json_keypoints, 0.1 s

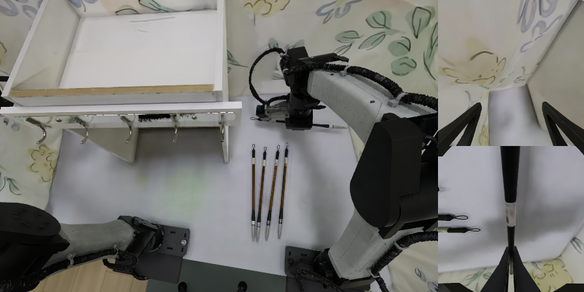R 381 -141 43, 5 -18 -98, 100 0 5, 6. L 272 510 314, 83 0 -55, 0 -100 0, 94. Camera 89 13 614, 31 12 -94, 15 -99 -7
{"right": {"points": [375.1, -119.3, 160.9, 368.4, -141.5, 42.4, 394.4, -141.4, 43.8]}, "left": {"points": [172.2, 509.7, 379.8, 272.5, 452.9, 313.8, 272.2, 566.9, 313.7]}}

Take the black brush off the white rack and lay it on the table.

{"right": {"points": [367.1, -120.6, 137.3, 355.9, -142.2, 19.3, 375.9, -142.2, 19.1]}, "left": {"points": [172.2, 509.6, 379.9, 272.5, 452.8, 313.9, 272.2, 566.8, 313.7]}}
